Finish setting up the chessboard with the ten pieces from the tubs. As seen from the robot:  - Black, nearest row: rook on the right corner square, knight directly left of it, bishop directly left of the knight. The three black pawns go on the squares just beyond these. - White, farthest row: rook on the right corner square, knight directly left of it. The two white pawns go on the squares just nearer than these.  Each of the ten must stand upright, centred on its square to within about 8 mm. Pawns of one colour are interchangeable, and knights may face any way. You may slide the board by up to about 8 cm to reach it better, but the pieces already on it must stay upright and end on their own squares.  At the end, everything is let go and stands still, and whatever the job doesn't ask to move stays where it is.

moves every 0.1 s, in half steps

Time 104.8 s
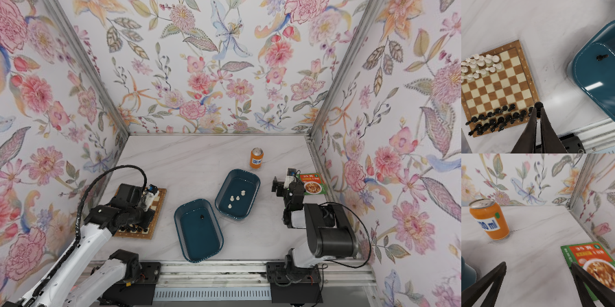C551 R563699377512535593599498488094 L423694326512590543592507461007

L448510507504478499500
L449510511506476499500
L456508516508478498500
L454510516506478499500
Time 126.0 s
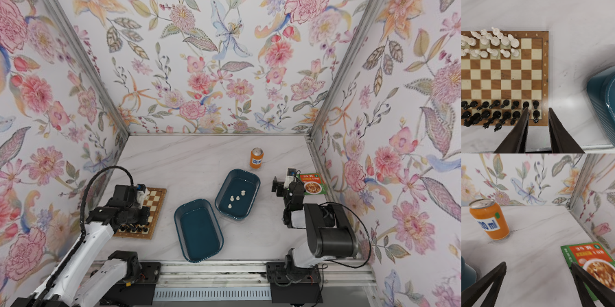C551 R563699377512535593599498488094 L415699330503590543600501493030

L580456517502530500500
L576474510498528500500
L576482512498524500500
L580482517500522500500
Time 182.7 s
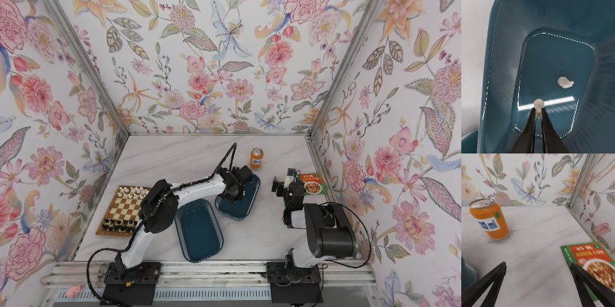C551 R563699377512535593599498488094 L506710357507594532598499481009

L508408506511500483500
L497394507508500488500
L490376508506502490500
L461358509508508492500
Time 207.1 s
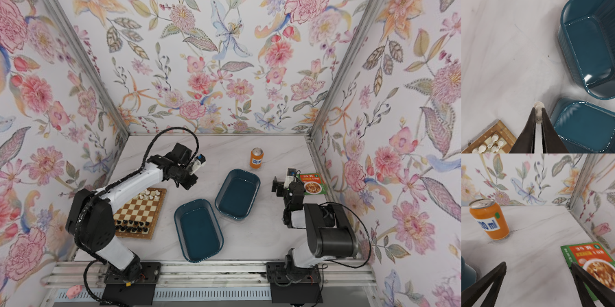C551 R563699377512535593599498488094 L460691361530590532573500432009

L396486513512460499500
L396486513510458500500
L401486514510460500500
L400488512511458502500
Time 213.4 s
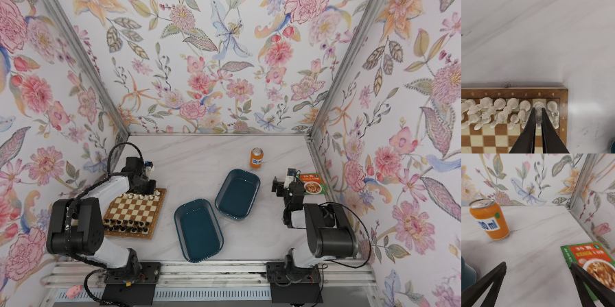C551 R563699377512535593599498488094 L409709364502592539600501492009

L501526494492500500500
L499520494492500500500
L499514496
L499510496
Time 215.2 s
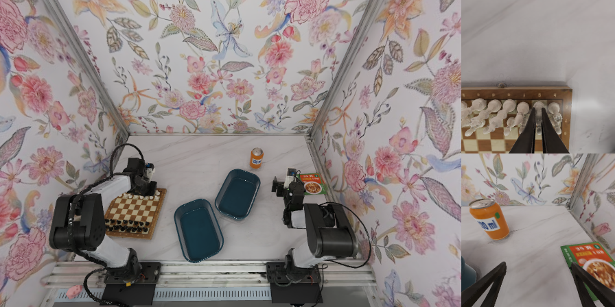C551 R563699377512535593599498488094 L409712364503593535600500492009

hold
hold
hold
L500498500500500500514
L500498500500500500508
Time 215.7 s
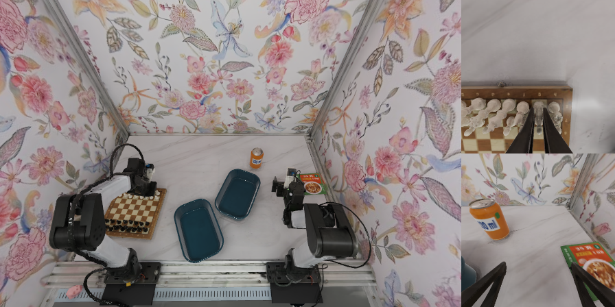C551 R563699377512535593599498488094 L409713363503594535600500492017

hold
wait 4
L499482506506500501500
L500466508513500501500
L499452513518500500500
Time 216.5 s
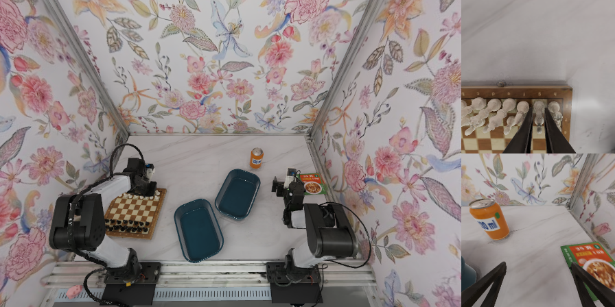C551 R563699377512535593599498488094 L409712363502593536600500492018

L499438515523500501500
L499434506521500501500
L502436498516500500500
L503440467510500500500
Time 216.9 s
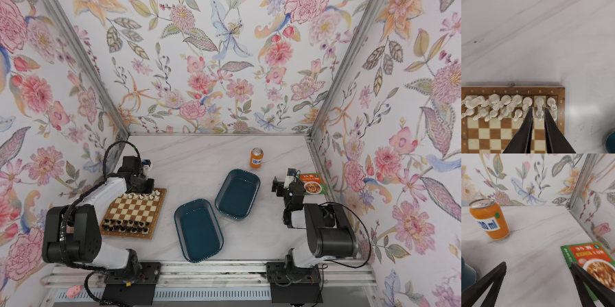C551 R563699377512535593599498488094 L409703364502590544600501493018

L502442444506498499500
L502452436
L503468421
L504482409493498497500
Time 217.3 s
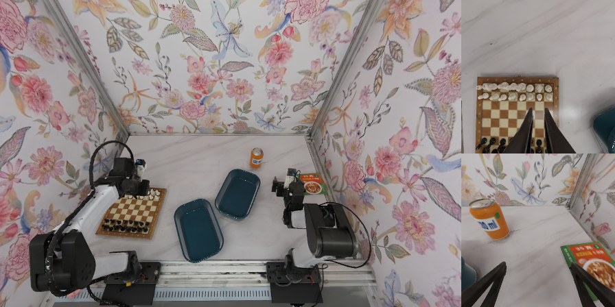C551 R563699377512535593599498488094 L409693356501588548600502493018

L506484400493498497500
L504490425
L504490425495498497500
L503494423493498497500
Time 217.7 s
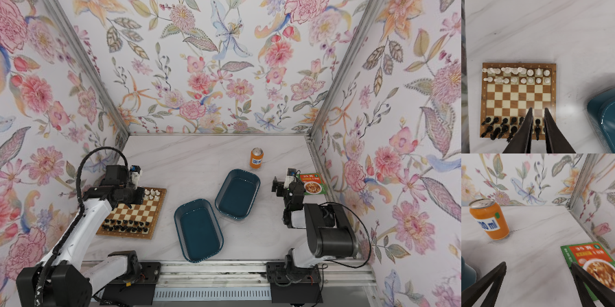C551 R563699377512535593599498488094 L409689345501587549600502495018

L504492419493498497500
L506494435493498497500
L506500443493500497500
L505504450491500498500
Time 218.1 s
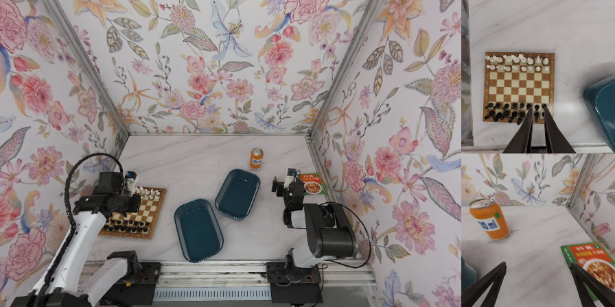C551 R563699377512535593599498488094 L409686337500588548600502495018

L504500454
L505500460
L505500466497500497500
L505502476
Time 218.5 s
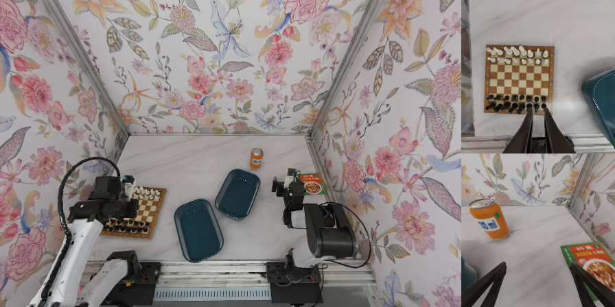C551 R563699377512535593599498488094 L409685331500588547600502496018

L503502479
L506500480
L506498480
L508498480
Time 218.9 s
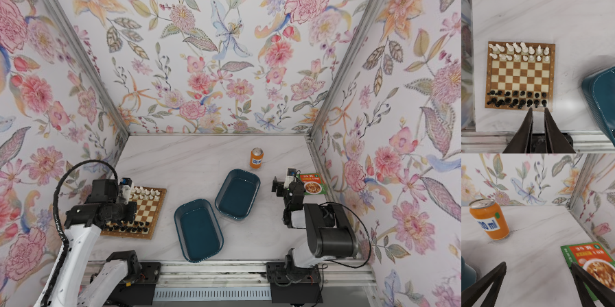C551 R563699377512535593599498488094 L408684329499588547600502498018

L509500486
L508500492
L508500498
L508500500
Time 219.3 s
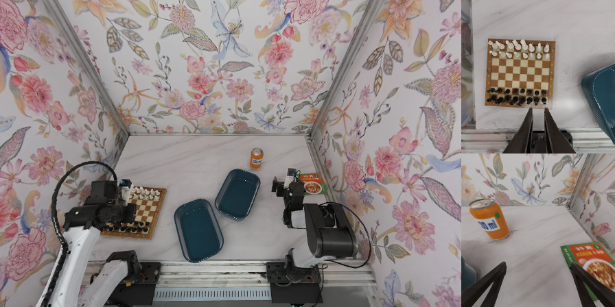C551 R563699377512535593599498488094 L409684327499589546600502498018

L508500500
L508500500
L509500502
L509500502
L509500502
L509500502
L509500502
L506500501
L506500501
L504502501
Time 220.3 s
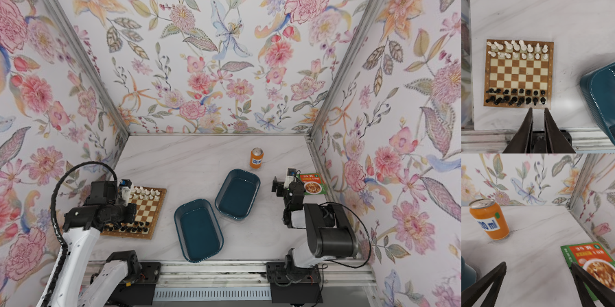C551 R563699377512535593599498488094 L409683327501588547600501497018

hold
hold
hold
hold
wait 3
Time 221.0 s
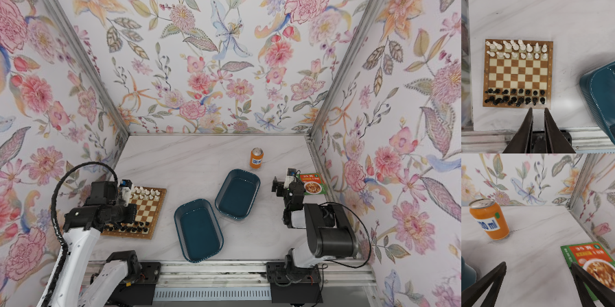C551 R563699377512535593599498488094 L409684327501588547600500496018

hold
hold
hold
hold
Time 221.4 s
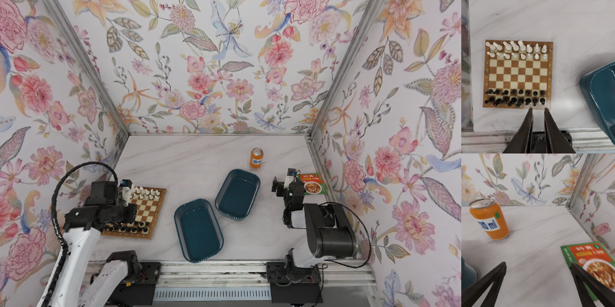C551 R563699377512535593599498488094 L409684327501588547600500496018

hold
hold
hold
hold
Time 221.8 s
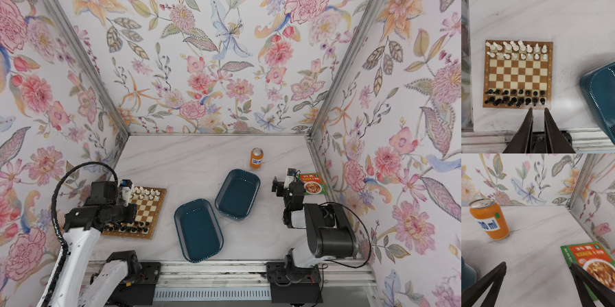C551 R563699377512535593599498488094 L409684327501588547600500496018

done
